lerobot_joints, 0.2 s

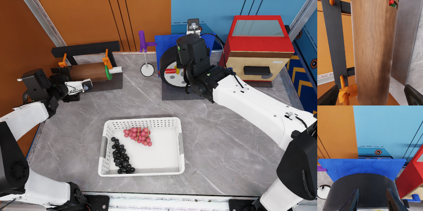R joints 35 103 86 -5 36 11, 491 -83 270, 95 -5 -32, -3 -100 6, 44. L joints 18 94 52 11 19 95, 460 393 143, 87 -6 -48, -49 -7 -87, 98. Camera -5 -11 720, 50 7 -86, 3 -100 -6
{"right_j1.pos": 35.1, "right_j2.pos": 103.2, "right_j3.pos": 86.2, "right_j4.pos": -5.3, "right_j5.pos": 35.6, "right_j6.pos": 10.9, "right_grip.pos": 45, "left_j1.pos": 17.7, "left_j2.pos": 94.0, "left_j3.pos": 52.1, "left_j4.pos": 11.4, "left_j5.pos": 18.7, "left_j6.pos": 94.7, "left_grip.pos": 100}

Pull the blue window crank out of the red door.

{"right_j1.pos": 26.7, "right_j2.pos": 92.0, "right_j3.pos": 76.7, "right_j4.pos": -11.9, "right_j5.pos": 27.8, "right_j6.pos": 9.9, "right_grip.pos": 45, "left_j1.pos": 17.7, "left_j2.pos": 94.0, "left_j3.pos": 52.1, "left_j4.pos": 11.4, "left_j5.pos": 18.7, "left_j6.pos": 94.7, "left_grip.pos": 100}
